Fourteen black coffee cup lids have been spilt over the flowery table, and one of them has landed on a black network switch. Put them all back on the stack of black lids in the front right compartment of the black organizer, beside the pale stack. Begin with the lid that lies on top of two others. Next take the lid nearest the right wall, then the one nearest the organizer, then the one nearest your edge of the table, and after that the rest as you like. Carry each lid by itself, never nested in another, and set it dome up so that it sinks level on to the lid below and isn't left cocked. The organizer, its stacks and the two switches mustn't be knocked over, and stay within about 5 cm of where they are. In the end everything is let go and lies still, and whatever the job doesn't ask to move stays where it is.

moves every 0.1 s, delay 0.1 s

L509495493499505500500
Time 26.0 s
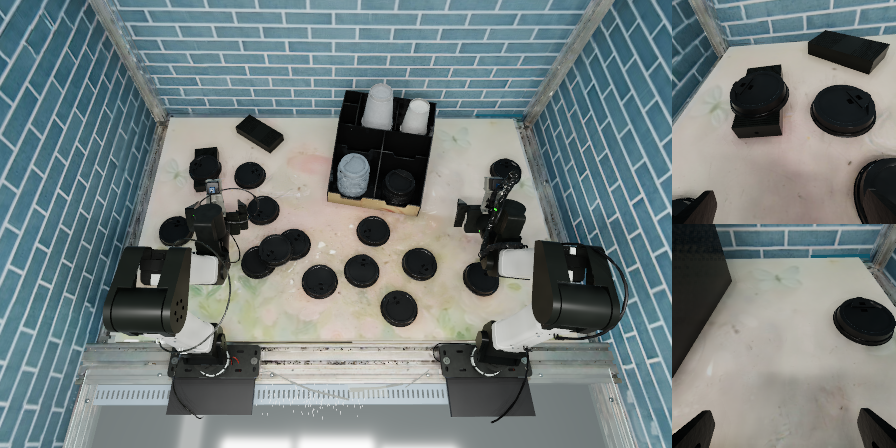C562 R598715385505545589600497497094 L430713382481541589598512515094

L517490485497511500500
L526490477494516499500
L531492474492520499500
L535504471487522500500
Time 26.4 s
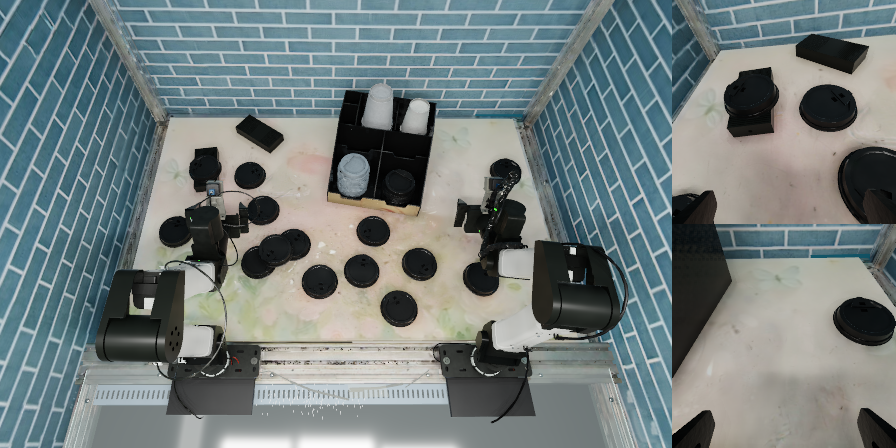C562 R598715385505545589600497497094 L434709378489542590599511507094

L537513467484523500500
L538515465483524501500
L537513464483524500500
L537511464484524500500
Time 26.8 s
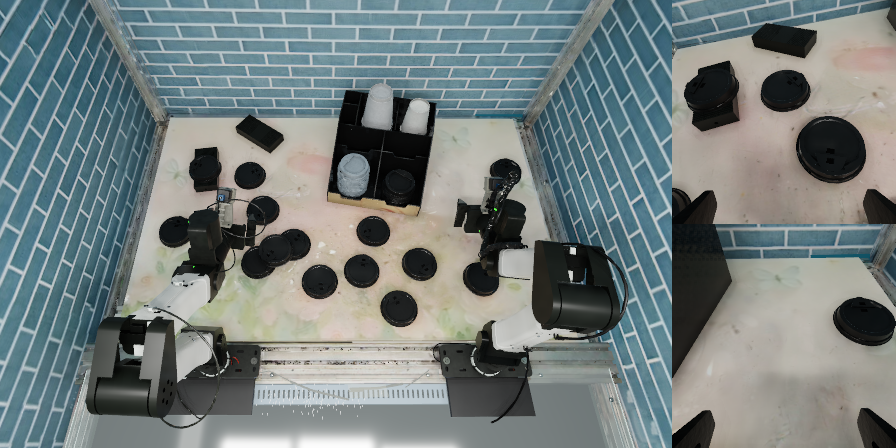C562 R598715385505545589600497497094 L443708369507551586598510486094

L537508465485524500500
L535503469487523500500
L531498474489520500500
L526496479491517500500
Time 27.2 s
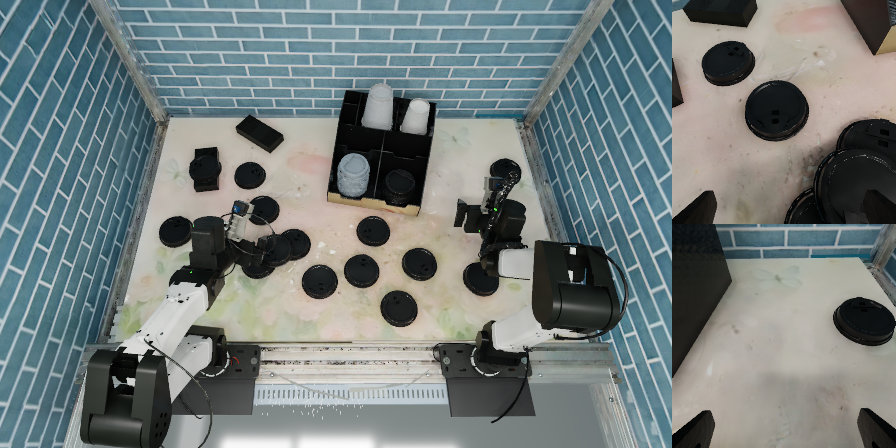C562 R598715385505545589600497497094 L452712359524563574593506464094

L519495486494512500500
L515496488495510499500
L514495490496509499500
L514493492497509499500
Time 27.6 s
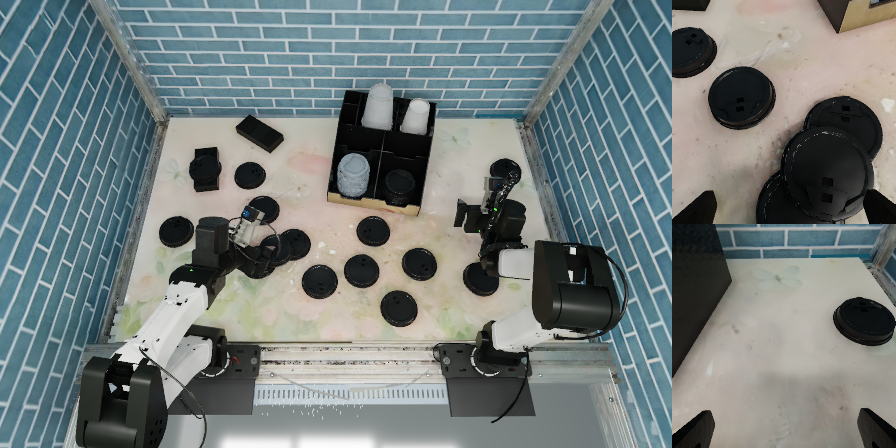C562 R598715385505546589600497497094 L457713354532569565589503454094

L514491493498509499500
L512491495499508499500
L512492495499507499500
L512492495499507499500
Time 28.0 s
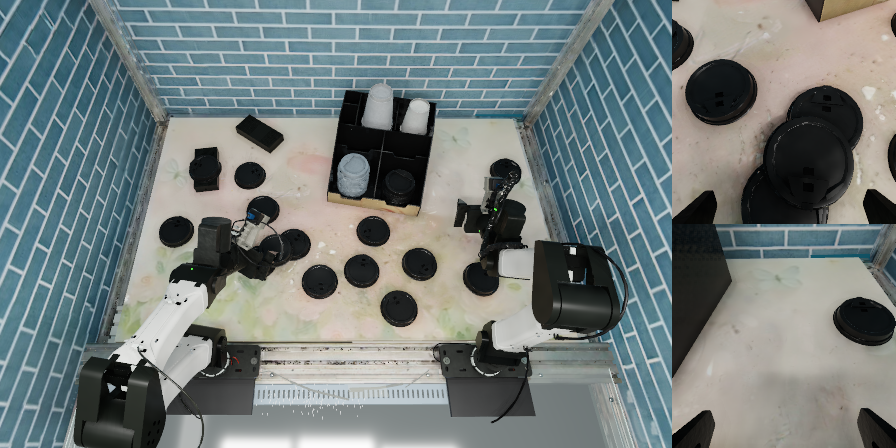C562 R598715385505545589600497497094 L460714351536572560586500448094

L511491496499507499500
L509490498500505499500
L507490500501504499500
L506491501502503499500
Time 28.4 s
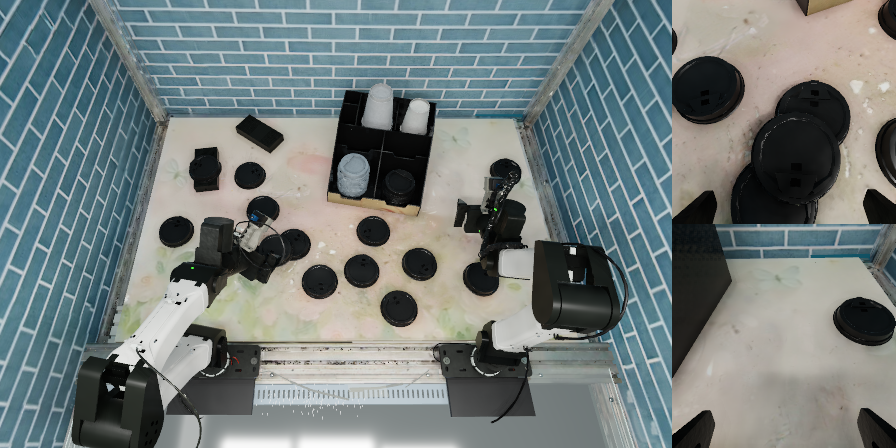C562 R598715385505546589600497497094 L461714349538573556584499445094

L505491502502503499500
L505491502502503499500
L505490502502503499500
L504491502502502499500
L503494502
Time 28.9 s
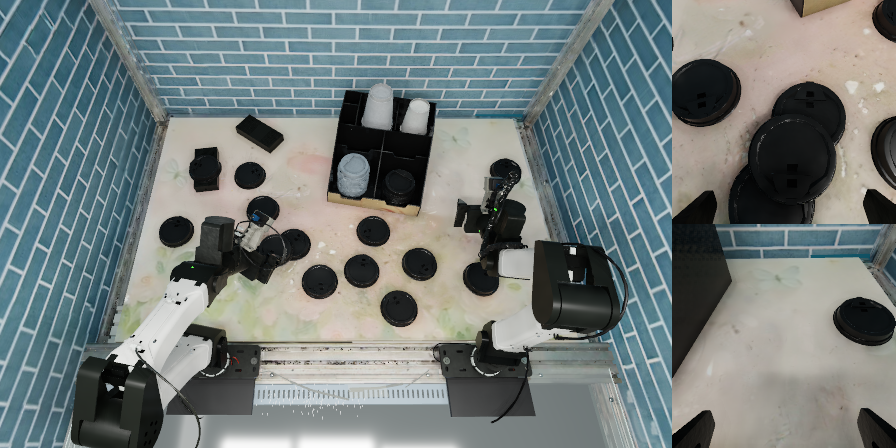C562 R598715385505546589600497497094 L462713350539573556583499444094

L501497501
hold
hold
hold
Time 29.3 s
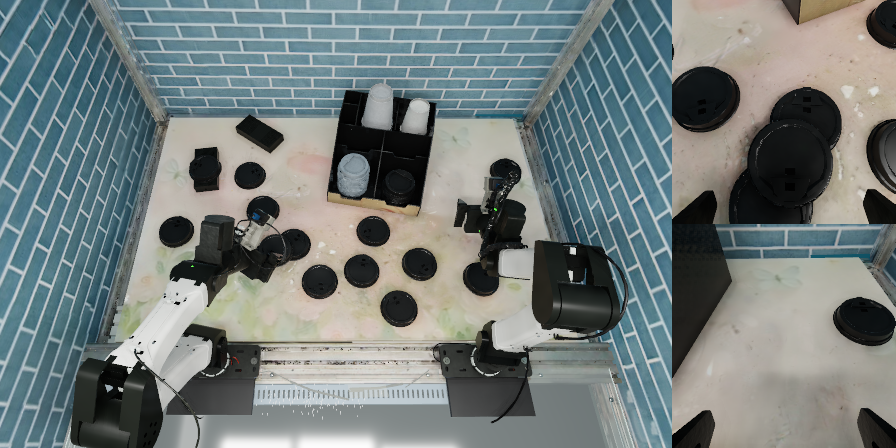C562 R598715385505546589600497497094 L463712350540572556582499443094

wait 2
L506496514506501499500
L512493527512501497500
L516490536516502496500
L514504528511501498500
L510520517504501499500
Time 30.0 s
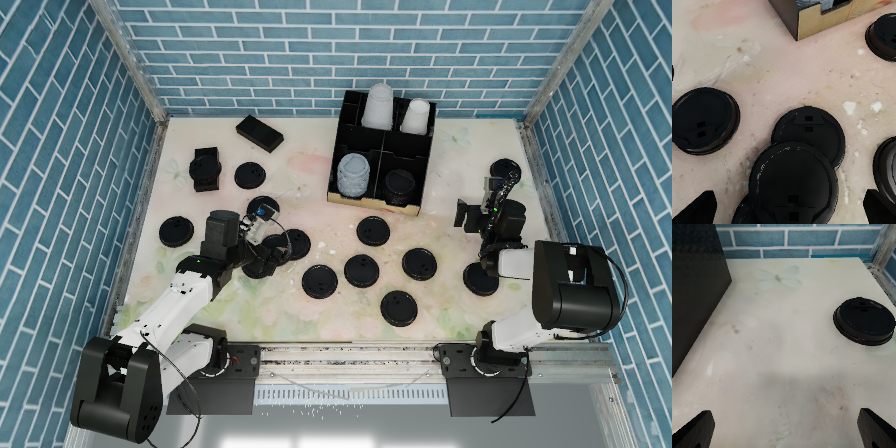C562 R598715385505546589600497497094 L466712355543568559580501441094

L506525508
L500531499497499501500
L498529494497499501500
L497527492496499501500
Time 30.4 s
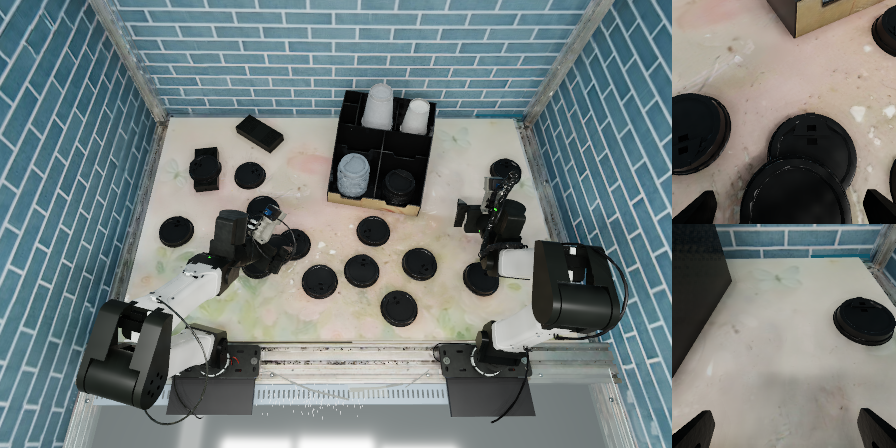C562 R598715385505546589600497497094 L468719358544569558579501439094

L497527490495499502500
L497518492497499501500
L498512494
L498508495
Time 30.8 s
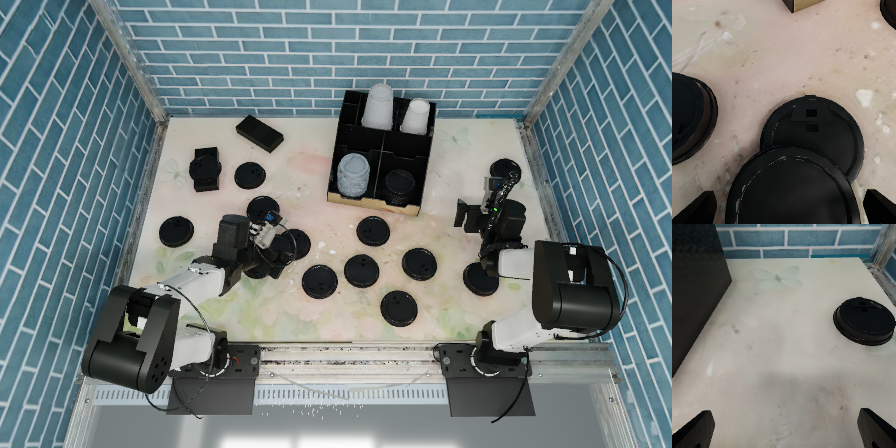C562 R598715385505546589600497497094 L468724356543572555579499439094

L498508495
L498508495
L498509495
L498508496498498501495
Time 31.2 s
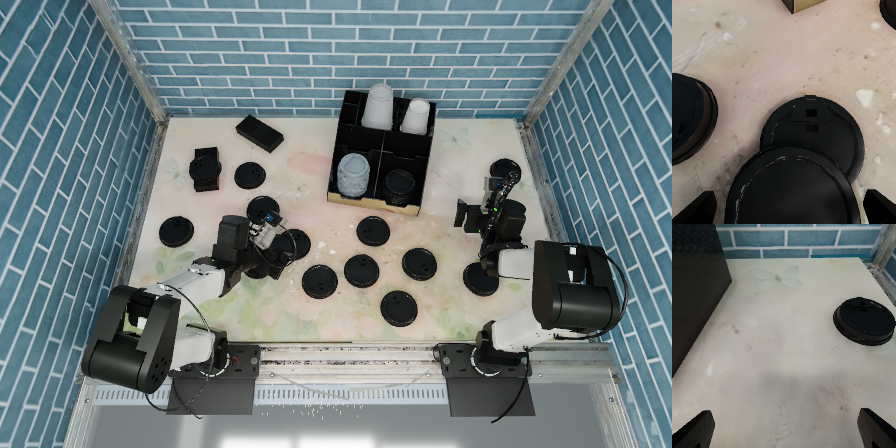C562 R598715385505546589600497497094 L468724356543571555579499439094

L498505498499498501495
L498502500499499500495
L498501500500499500495
L498501500499499500495
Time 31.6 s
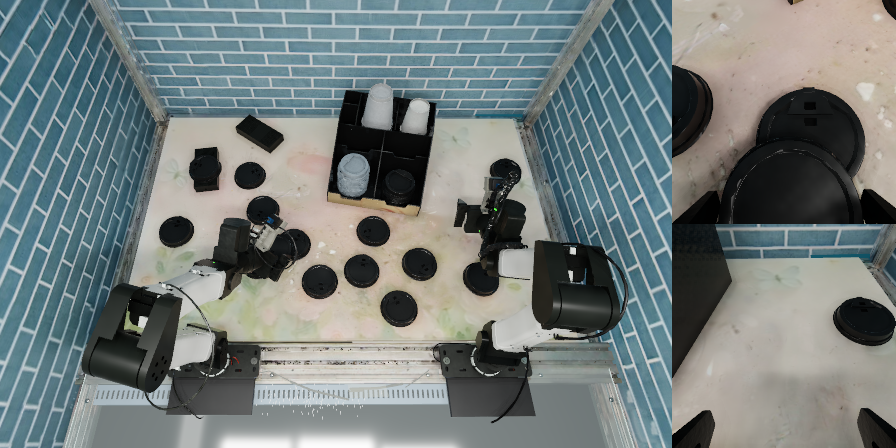C562 R598715385505546589600497497094 L468726355543572555579499439089

L499501499499499500495
R507500508496505502500 L499486500501499500508
R515501516492510504500 L500471501502500500500
R514500516493510504500 L500471502
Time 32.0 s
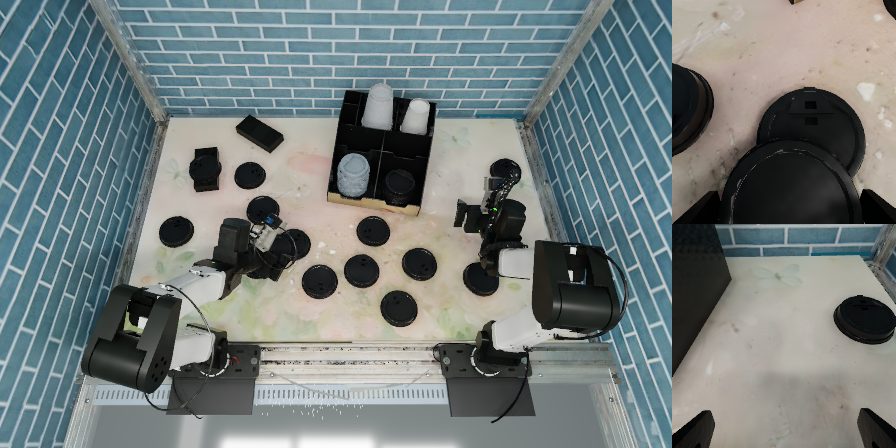C562 R599715386506548588600497495094 L467724355542572555580499440089

R520502519490513505500 L510466506
R525508518486517506500 L517470505
R530508523483520507500 L524477509497495500500
R532507524483522508500 L524480517498489500500
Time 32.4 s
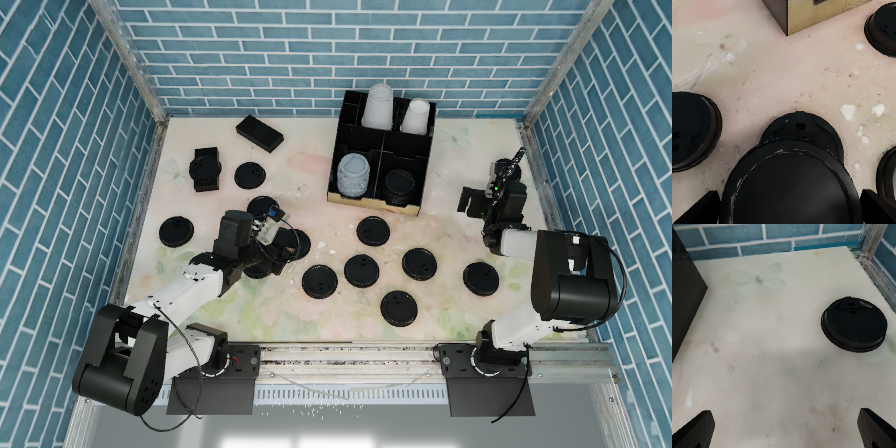C562 R603714394512554583599501485094 L471716356543570556579500439089

R533511520481523508500 L528487518498489500500
R533514517480523508500 L531491518498491500500
R533515515479523508500 L535490516500495500500
R532514513479523508500 L539489516501499500500
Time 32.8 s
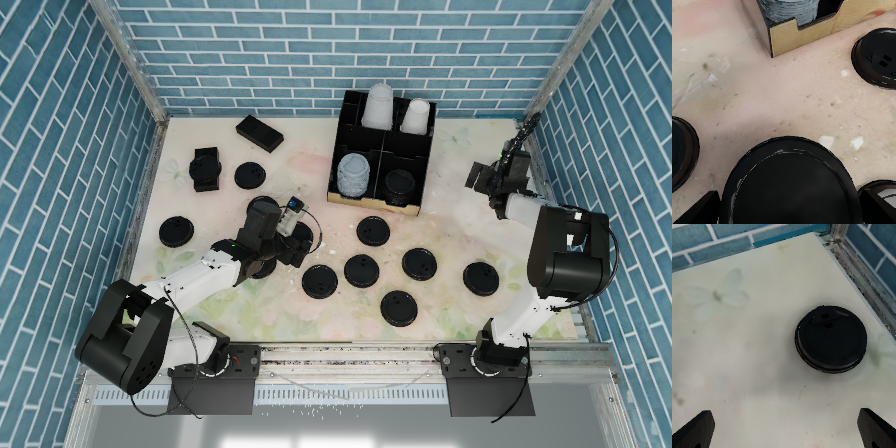C562 R612713405523566572594504466094 L482714359540573555582499442089

R531513512479523508500 L542487517502500499500
R531513511479523508500 L543486518503501499500
R531513509478524508500 L543485520503500498500
R530513507477524508500 L542485522504498498500
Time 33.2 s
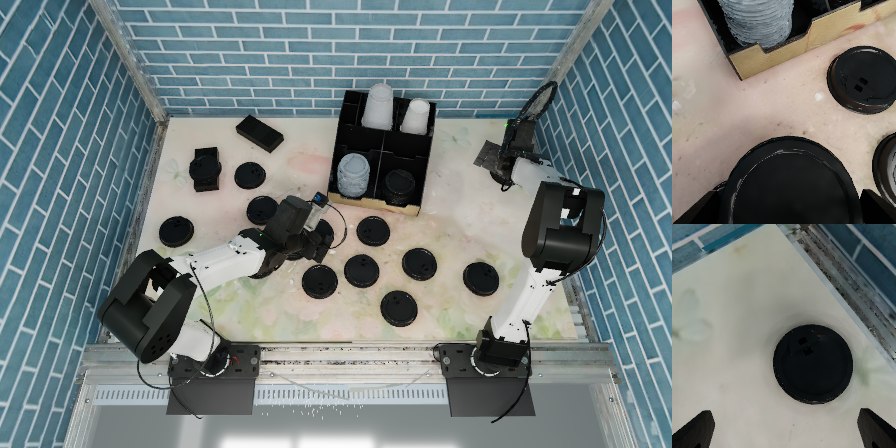C562 R621714416530577556585505448094 L495714362541575553580499440089

R521513496481518506500 L541485524504497498500
R511513484485512504500 L540486524503497499500
R504513476488507502500 L539486524503497499500
R504508483492505501500 L538487523503497499500
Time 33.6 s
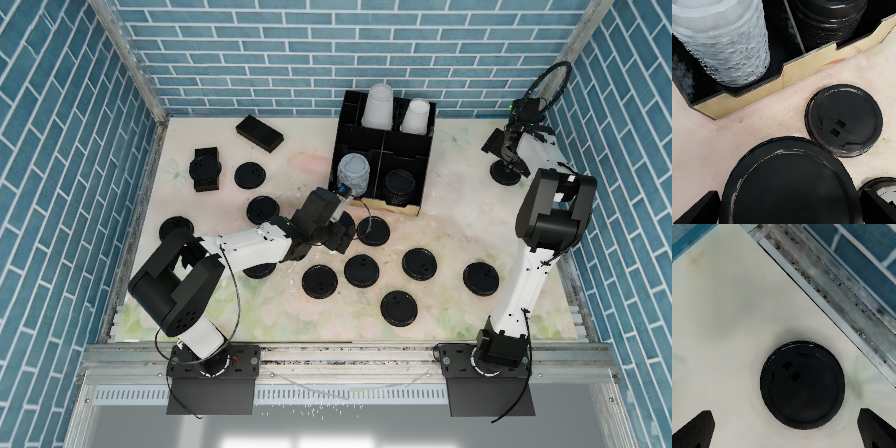C562 R627716420531585541576503436094 L509713368541573554580499440089

R505504489495503500500 L537490522502497500500
R505503492496503499500 L536492521501497501500
R505501494497502499500 L535492522500497501500
R504500497 L534492522
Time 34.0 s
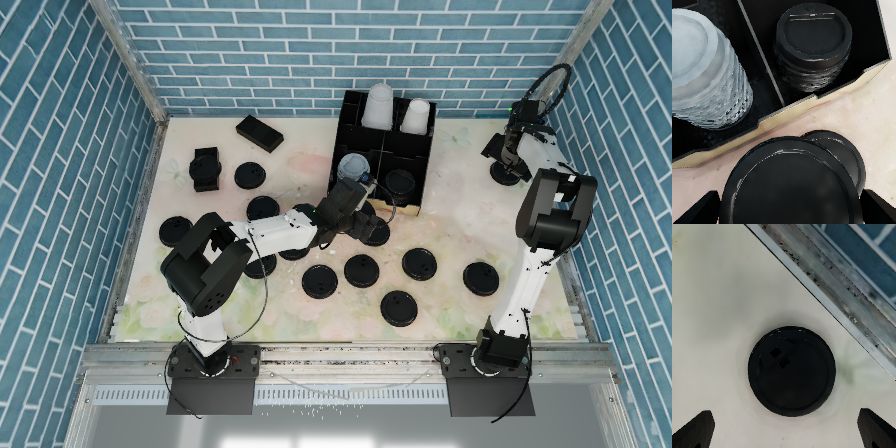C562 R627718416532588536575501434094 L522711375541572556581499441089

R503500499 L522494515
R501500501 L519496513
L517497512
L520496514
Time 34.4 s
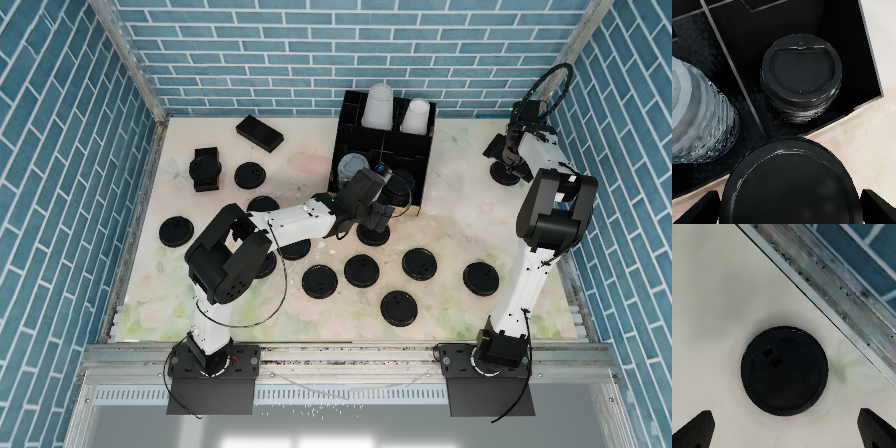C562 R628717416533588535574499433094 L530710381541572556582499442089

L514496510
L511496508
L510496507500498502500
L512495509
